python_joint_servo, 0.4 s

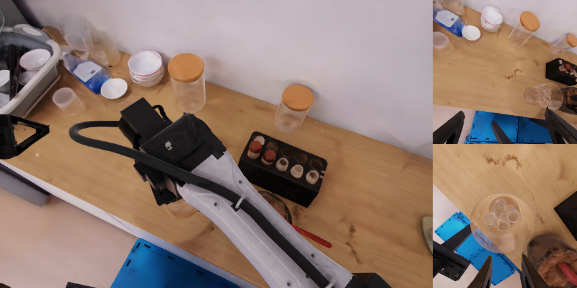R joints 53 118 121 -81 5 18, 270 112 196, 18 13 -97, 57 -82 0, 32. L joints 50 89 102 -87 43 40, 278 385 310, 65 -27 -71, -5 -95 31, 92. Camera 102 9 703, 47 9 -88, 19 -98 0
right.servo_j([0.930, 2.060, 2.118, -1.421, 0.083, 0.315])
right.gripper.move(0.032)
left.servo_j([0.868, 1.551, 1.775, -1.512, 0.748, 0.699])
left.gripper.move(0.092)

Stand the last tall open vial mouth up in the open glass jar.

right.servo_j([0.933, 2.044, 2.158, -1.445, 0.084, 0.319])
